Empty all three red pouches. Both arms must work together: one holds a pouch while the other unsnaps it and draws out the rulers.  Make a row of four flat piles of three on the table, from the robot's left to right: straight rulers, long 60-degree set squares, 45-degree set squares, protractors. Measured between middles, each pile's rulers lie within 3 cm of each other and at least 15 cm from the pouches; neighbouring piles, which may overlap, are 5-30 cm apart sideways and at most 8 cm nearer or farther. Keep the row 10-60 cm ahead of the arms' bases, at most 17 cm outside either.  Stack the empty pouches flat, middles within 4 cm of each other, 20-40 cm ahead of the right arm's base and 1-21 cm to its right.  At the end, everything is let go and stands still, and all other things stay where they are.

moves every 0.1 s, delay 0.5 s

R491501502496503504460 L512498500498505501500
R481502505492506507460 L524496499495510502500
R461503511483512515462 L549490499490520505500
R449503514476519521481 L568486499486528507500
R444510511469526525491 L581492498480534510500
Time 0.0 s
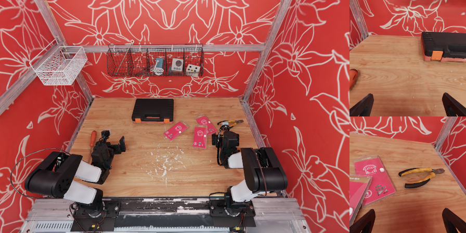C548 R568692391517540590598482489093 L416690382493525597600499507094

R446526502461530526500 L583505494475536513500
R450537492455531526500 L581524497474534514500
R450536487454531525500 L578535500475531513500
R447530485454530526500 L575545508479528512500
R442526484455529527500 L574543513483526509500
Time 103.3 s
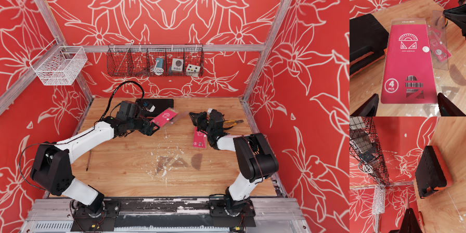C548 R521667405441516579510599487001 L472668387557565551575485435080

R500500494
R500499494
R500498495
R500496497
R500497499
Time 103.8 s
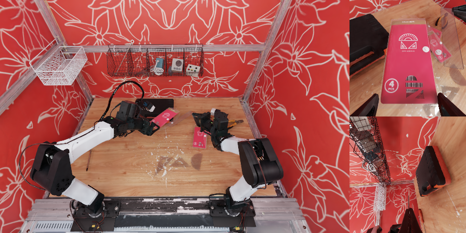C548 R524665403440516579511599488001 L472668387557565551575485435080

hold
hold
hold
R493507493498497497500 L498497501
R486514486496493494500 L497493502
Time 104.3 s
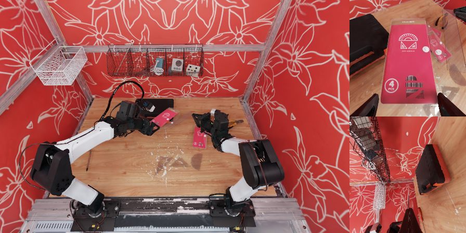C548 R524665401439516578511599489001 L472668387557565551575485435080

R471529471491486489500 L495483504
R458540458487480484500 L494472507
R448551448483476480500 L493466509
R448557445481474478500 L493467507
R445555448481477479500 L492472505
R442547454484480481500 L493476504498503501490
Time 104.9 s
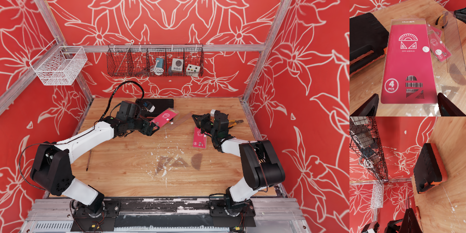C548 R523667400438519576515598488001 L472668387556566550575485436080

R433537463487485484500 L494483503497503502490
R430532470490490486500 L496491503496503502490
R430528477492495488500 L498501501495503502490
R431526481493498490500 L500506500495502502490
R443530492494501492500 L501508500496502501490
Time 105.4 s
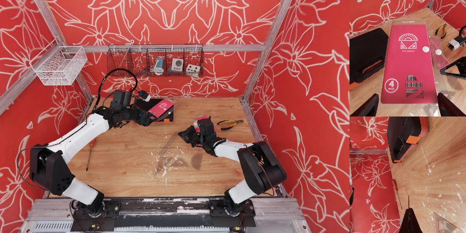C548 R502683380425546547542589480001 L468652391556562555576487437080

R454535500495503494500 L502507501497502501490
R473536506496505495500 L502505502498502500490
R483532509498506497500 L503505503498502500490
R490520510500505500500 L502504503
R489510508501504501500 L501502502
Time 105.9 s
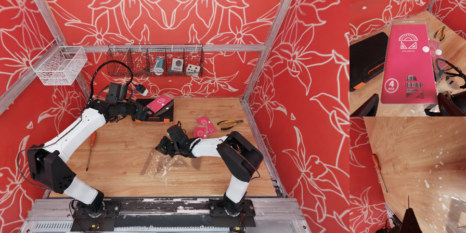C548 R471693365425561526558579482000 L466646391556563554576487436080

R490505506501503502530
R491504505501503501530
R492505504500502501518
R493507503
R494507503
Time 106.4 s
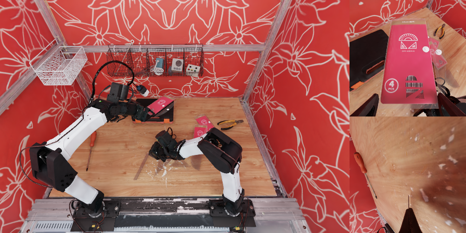C548 R464705364430567524563574478000 L467648392556565551575486436080

R494507502
R494506502
R495505502
R496502502
R498499502
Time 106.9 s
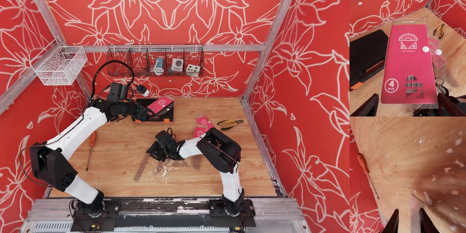C548 R463705365429565525562576479029 L467648392557565551575485435080

hold
hold
hold
hold
R504500498
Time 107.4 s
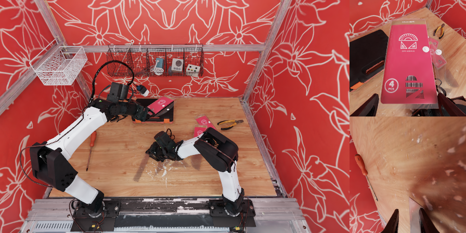C548 R461706366429566525562575477029 L467648392557565551575485435080

R508500496
R516494493
R525489490
R533472489
R537457490501499500500
R551461498500498496500
R565474500498496491500
R581496502495494485500
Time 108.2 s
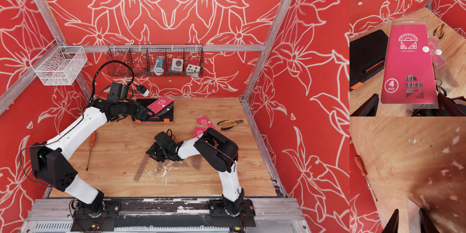C548 R463707365430566525562575477029 L467648392557565551575485435080

R590511500492492482500
R592515496491489481500 L503504496500501500490
R591512493490487482500 L506508493500502500490
R587505492491486483500 L518523480500507501490
R583498494493485485500 L527538467501511501490
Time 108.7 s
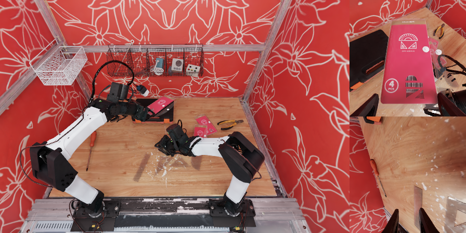C548 R479691368430565530561576478029 L467648392557565551575485435080

R581497494493485486500 L539548454502515501490
R581501492491485486500 L543547452504517500490
R574506494489485485500 L544543455507517499490
R568508496488485484500 L544542458508516498490
R540511511487484480506 L550537464508515498490
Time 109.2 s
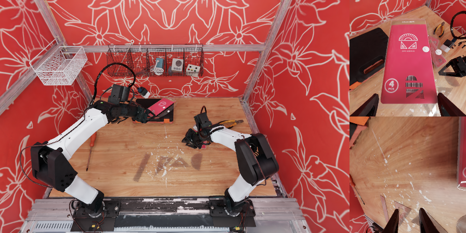C548 R515694377447581525577558473029 L469653390557566549573485434080

R517513524486484476506 L556532471508513497490
R497514525487486477500 L569525485508510497490
R491514517487489479500 L575525492506507498490
R499509498488494486500 L580519498504505498490
R506504489490498491500 L584509502505503497490
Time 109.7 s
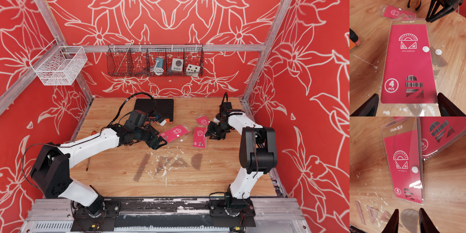C548 R549693388465592516590538478032 L488678366566569530554485417080

R509502482491500495500 L585506502505503496490
R507501483492500497500 L583510499504503497490
R505500486493500499500 L576518497502503499490
R504500487494500500500 L569523496501503501490
R503501488495500500500 L555529495
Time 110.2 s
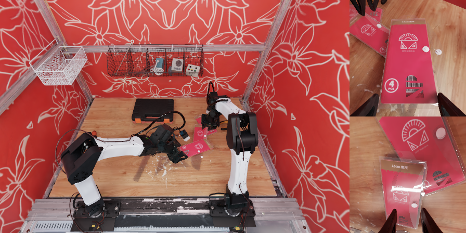C548 R544697402483598508598517490035 L514689360570568523540489409080

R502501491496500500500 L543534495499499503490
R502501494 L527538494499498504490
R501501496 L518538496499498504490
L509533497499498503490
L505526498
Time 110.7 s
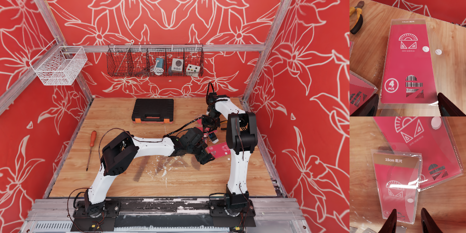C548 R545697400487599504598514489035 L549693360575563520531493405080

L503517498
L503512498
L503510497500498500515
L501511497500498501515
L500513496499499501513
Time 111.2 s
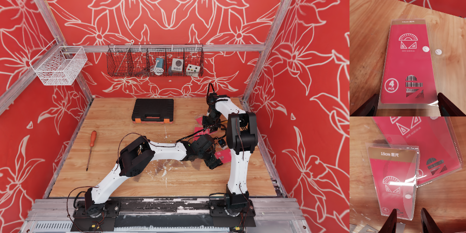C548 R546697398487599501598513488035 L558705359573566519531493405080

L500513495
L500511495
L499507495
L498497496
L498487497
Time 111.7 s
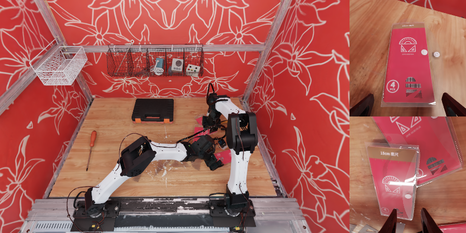C548 R546697398487599500598513488035 L559705359574564520532493405093

L498484498
L499479499
L500479499
L500480499
L500481499
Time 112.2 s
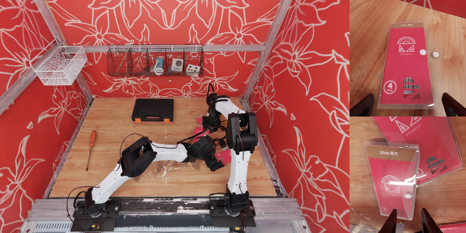C548 R546697397487599500599513488035 L560706359574565520532492405093

L501480500
L501479500
L501479500
L502479500
L502481500
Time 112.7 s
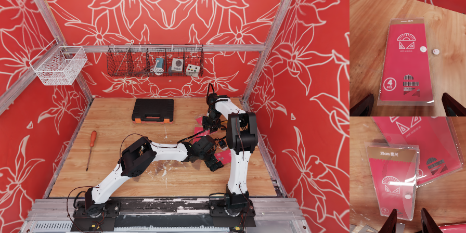C548 R546697398487599500598513488035 L559707358572567519532492406093

L502487500
L501496499
L500504499
L499506500
L499506500
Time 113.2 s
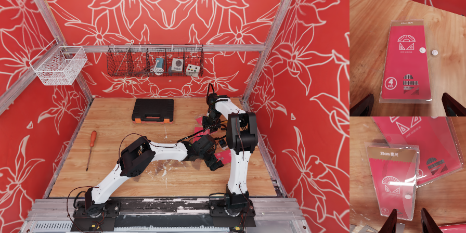C548 R546697398487599501598513488035 L559704358572567519532492406093

L499505500
L499505500
L499505500
L499505500
L499505500
L499505500
R499505499502501499500 L488501500
R498511499503502497500 L477497500
R497517498504503496500 L454487500
R496517502507505495500 L440468502502499498500
R495512506507504497500 L438457509504492495500
R496507509507503498500 L445456513506486493500
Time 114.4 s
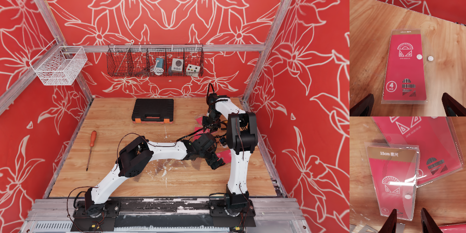C548 R546698398487599500598513488035 L559700358573565520532492406093

R498501512507503499500 L458472515506474496500
R498501509505502499500 L463491517505463499500
R499500508504502499500 L466501520504455501500
R499500508504502499500 L464504519504450502500
R499500508504502499495 L460501522504447501500
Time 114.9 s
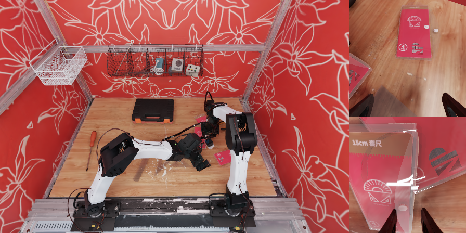C548 R545707394491600500599508487035 L538698356568570522537492408093

R499500508504502499495 L455501524505444502500
R499500507503502499494 L458500523505449502500
R500500505503501499494 L462502521505455503500
R500500504502501499494 L467509514503468505500
R501500503501501499494 L472512508502479506500
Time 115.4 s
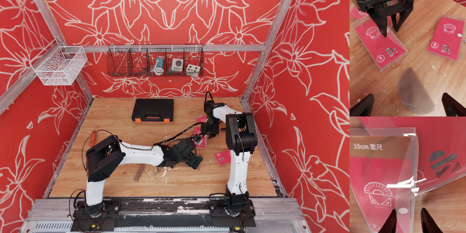C548 R545707395491600502599509486034 L525695360551568552573497432093

R502501501500500499494 L480511503501488506500
R501501500500500500494 L487508502501493505500
R500501500500500500494 L492507502501496504500
R500501500500500500495 L494507502501497504500
R500501500500500500495 L495506501501498504500
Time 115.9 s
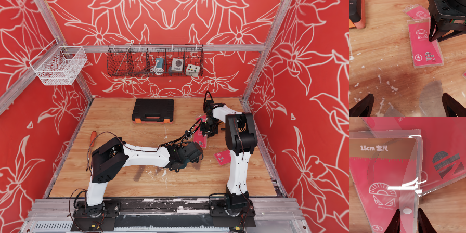C548 R545707396492600505598509485023 L515693367517565574598498478093

R500501500500500500507 L497504500501499503500
hold
hold
hold
hold
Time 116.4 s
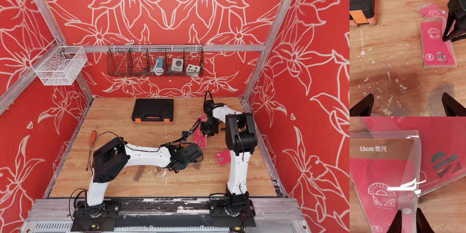C548 R545707396492600505598509485021 L512695367512565575599501484093

R500496500
R500492499
R493487500
R486481500499500501500
R469483502497499503500 L503501504
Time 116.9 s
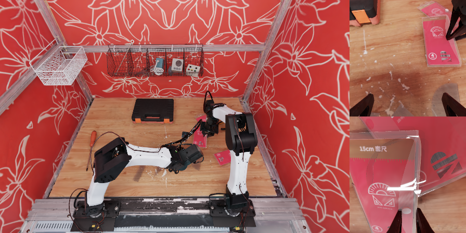C548 R545707396492600506598509485021 L511695367510565575599503485093

R453487502496499506500 L507503508
R451499498494499506500 L516509520
R457512492491500506500 L524516529
R474518490490501505500 L520515528
R486517492492502504500 L513512521
R492510495495502504500 L506505510
R493506496496501504500 L505500504498503499500
R493505495496500504500 L503501502498502499500
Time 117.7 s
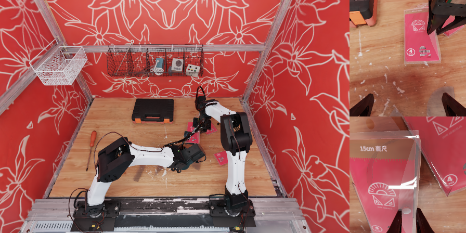C548 R532703400491599509599510487021 L515696370510564576599503485093

R494505493495500503500 L502502501498502499500
R494506492495499503500 L502502502
R494506492494499503500 L501502502
R494506491494499503500 L501501502
R495505492495499502500
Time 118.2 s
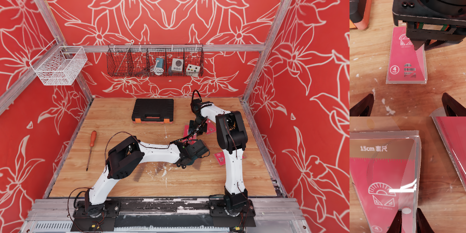C548 R529707399490599506598511485021 L519700376509564576599504485093

R497502495497499502500
R498500496
R499500496
R499500496
R500500497
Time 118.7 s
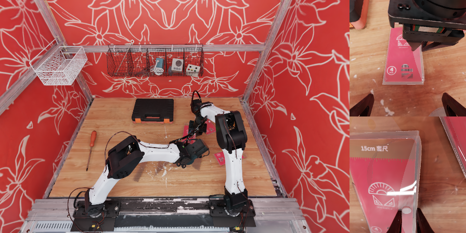C548 R528708399488599504598512485021 L520700376510565575599503484093

R500500498
hold
hold
hold
hold
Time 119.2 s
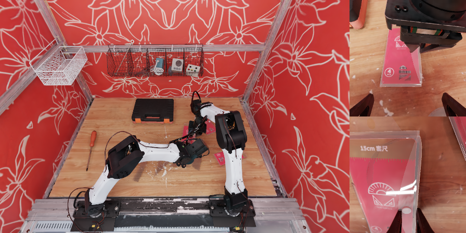C548 R527709398487599503598514485021 L520700376511565575599502484093

hold
hold
L501504504
L502508509
L504516516
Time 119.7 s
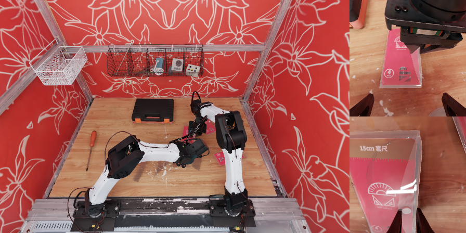C548 R527709398487599502598514485021 L520700376511565575599502484093

L507523521
L508522517
L508518511
L508510504
L509507502
R501499500501500504500 L507507501
R501498500502500508500 L505507500
R501495500503500518500 L504508500
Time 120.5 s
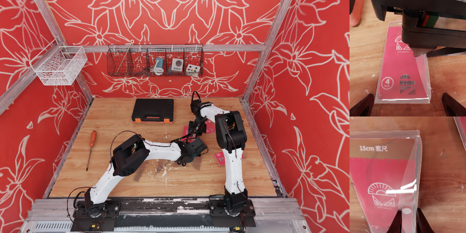C548 R527709398487599502598514485021 L519707382508566575599504485093

R500493499505500526500 L503507500
R500491499506500532500 L503507499
R500489499506500534500 L503508499
R500488499506500534500 L503507499
R500487499507500534500 L502507499
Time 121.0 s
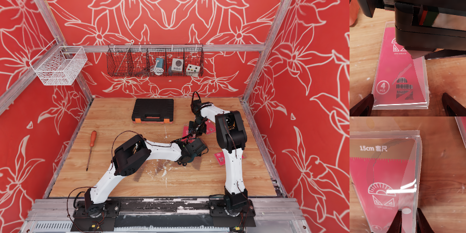C548 R527709398484599502598516485021 L521708383510565576599503484093

R500487499507501532500 L502507498
R500487499507501530500 L501507498
R499487500506501522514 L500506498
R497487501505500516509 L500506497
R495488503505499510500 L499506497
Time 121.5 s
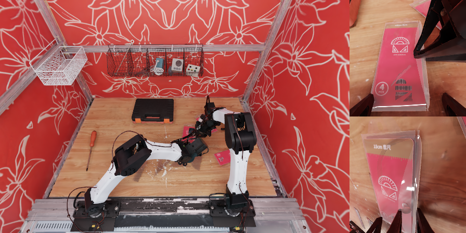C548 R529708398448585506584553487021 L521708383510564576599503485093

R496491503505499507500 L499506497
R496491503505499506500 L499506497
R496491503504499506500 L499506497
R497491502504499505500 L499506497
R498492501503500504500 L499506497
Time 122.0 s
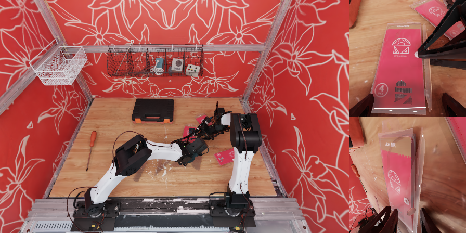C548 R531707396428569509567573486031 L521708384510563577599503485093

R502491500502500503500 L499505497
R506489499 L499506497
R511483499 L499503497
R515476498 L499502497
R524467500 L498495497
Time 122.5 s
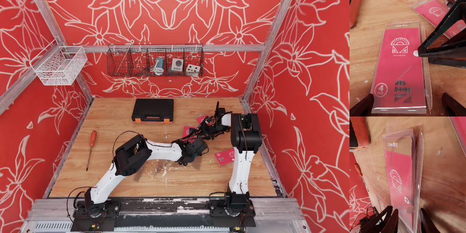C548 R530706397425566511565575488030 L521708384510563577599503485093

R532459503502500498500 L496489497
R534459503503500497500 L490487498
R532463500501499496500 L486484499
R520476494499499496500 L484484500
R511484492499498496500 L482485501
